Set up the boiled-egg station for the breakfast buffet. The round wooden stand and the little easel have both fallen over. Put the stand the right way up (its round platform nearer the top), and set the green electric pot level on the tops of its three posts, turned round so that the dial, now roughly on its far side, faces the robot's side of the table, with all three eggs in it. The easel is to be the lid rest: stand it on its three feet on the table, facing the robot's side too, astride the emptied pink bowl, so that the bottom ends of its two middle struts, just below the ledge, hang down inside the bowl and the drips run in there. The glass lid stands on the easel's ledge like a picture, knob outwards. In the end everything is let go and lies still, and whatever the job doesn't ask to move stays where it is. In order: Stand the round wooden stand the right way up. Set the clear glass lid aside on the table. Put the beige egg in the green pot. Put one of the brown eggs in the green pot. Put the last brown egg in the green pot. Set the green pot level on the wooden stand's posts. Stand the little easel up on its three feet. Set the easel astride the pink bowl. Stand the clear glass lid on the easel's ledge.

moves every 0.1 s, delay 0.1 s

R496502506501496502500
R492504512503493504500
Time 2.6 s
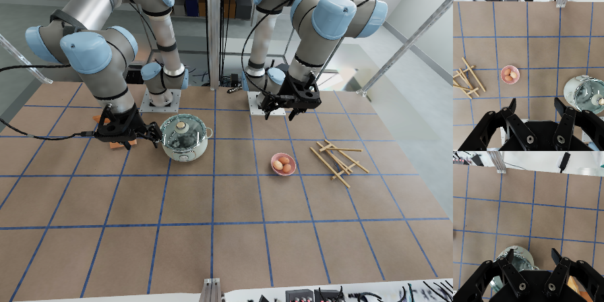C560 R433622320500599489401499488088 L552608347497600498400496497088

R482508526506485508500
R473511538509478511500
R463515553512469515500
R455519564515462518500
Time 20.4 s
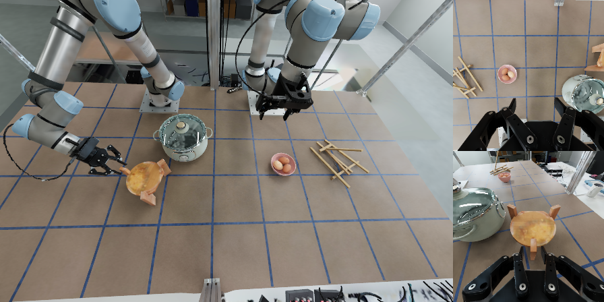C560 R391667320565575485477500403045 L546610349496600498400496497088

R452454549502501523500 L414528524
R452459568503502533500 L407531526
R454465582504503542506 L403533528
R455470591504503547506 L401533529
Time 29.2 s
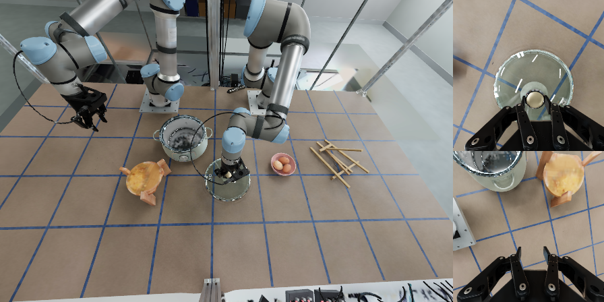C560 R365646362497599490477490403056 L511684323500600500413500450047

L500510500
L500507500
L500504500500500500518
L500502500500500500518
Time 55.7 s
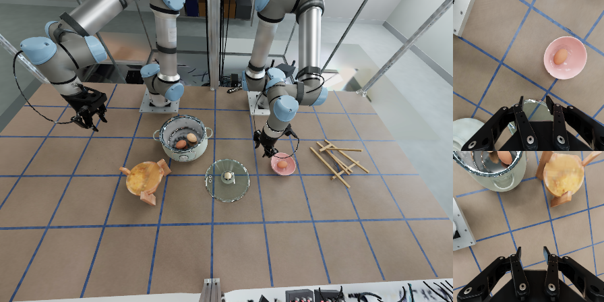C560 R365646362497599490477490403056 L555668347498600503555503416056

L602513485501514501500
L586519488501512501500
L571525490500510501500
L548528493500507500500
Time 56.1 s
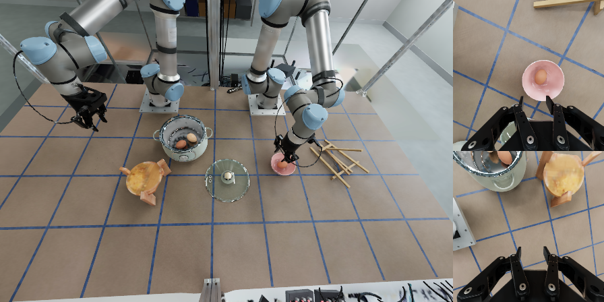C560 R365646362497599490477490403056 L579672344498600504545504411056

L530530496500504500500
L516523499
L508515500
L504509500
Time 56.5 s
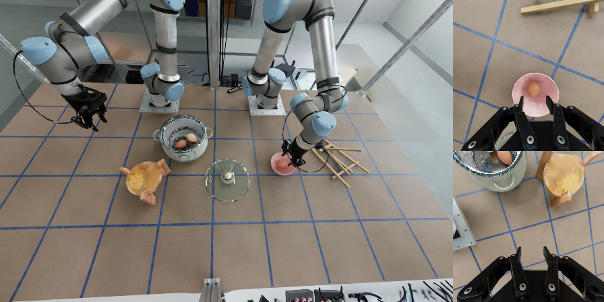C560 R365646362497599490477490403056 L588678343498600504541504409056

L502504500
L501502500
hold
hold
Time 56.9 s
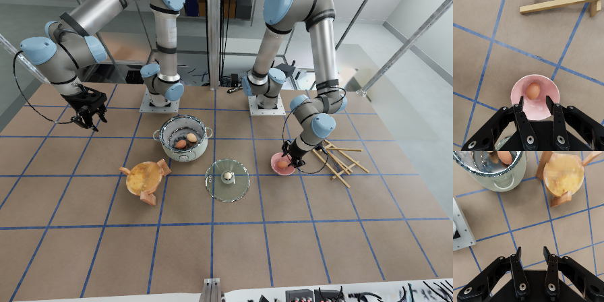C560 R365646362497599490477490403056 L588680343498600504541505409056

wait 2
L500505500
L500512501500501500500
L500516501
L500519501
L499520501
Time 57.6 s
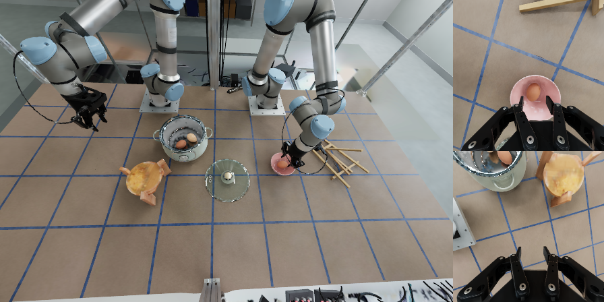C560 R365646362497599490477490403056 L589682343498600504540505409056

L499519501
L499519501
L499519501
L499519501
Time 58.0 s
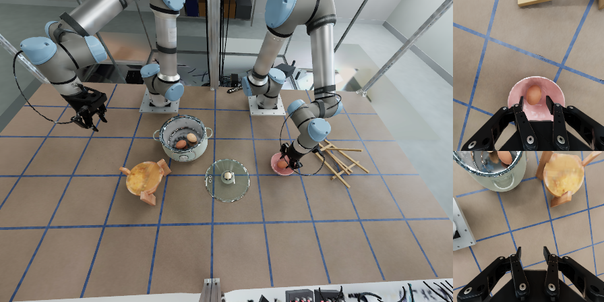C560 R365646362497599490477490403056 L588687343498600504540505408056

L499519501
L500518501
L500516500
L500512500
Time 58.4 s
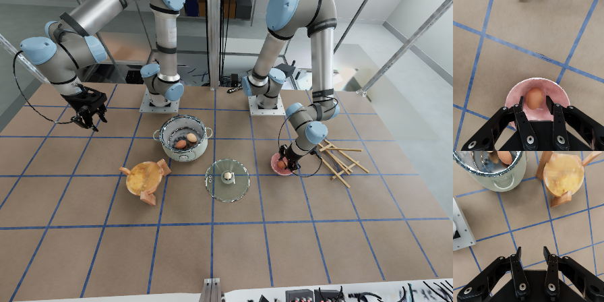C560 R365646362497599490477490403056 L588692343498600504540505408056

L500508500
L500504500500500500460
L500501500500500500460
L500500500500500500460
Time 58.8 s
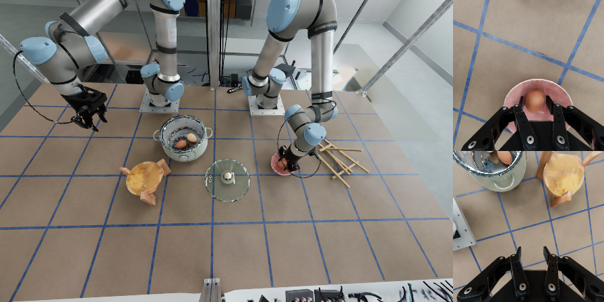C560 R365646362497599490477490403056 L588694343498600504540505408056

hold
L500499500500500500460
L500499500500500500460
L500499500500500500460
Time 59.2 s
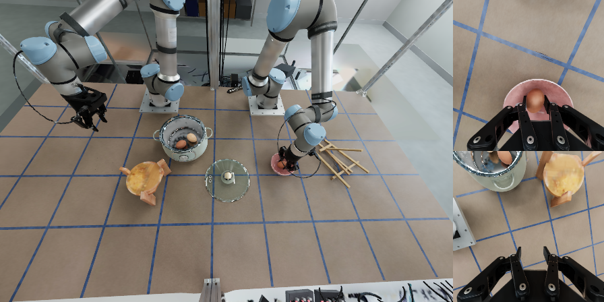C560 R365646362497599490477490403056 L588694343498600504540505408043

L500491500500500500460
L500482499
L500463498
L501447497
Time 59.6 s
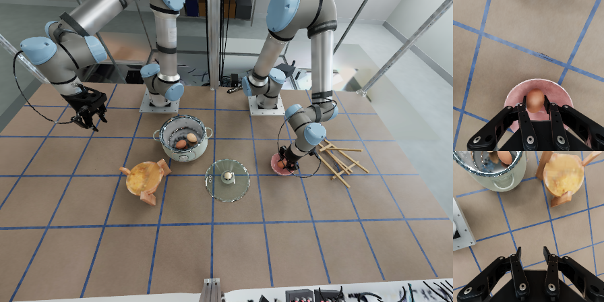C560 R365646362497599490477490403056 L588692344498600505540505408043

L497432497499501500490
L494422498
L475430504499505500490
L457441510499507500490
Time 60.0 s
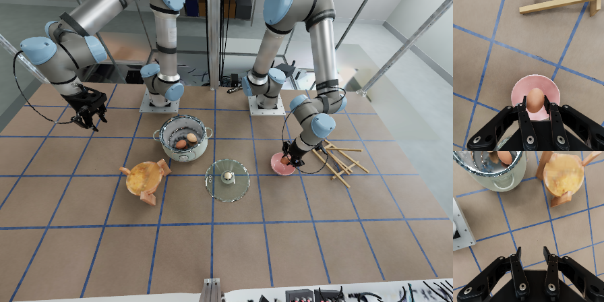C560 R365646362497599490477490403056 L588678343498600504539505408043

L433458517499511500490
L415471522499513500490
L403481526499515500490
L396487529499516500490
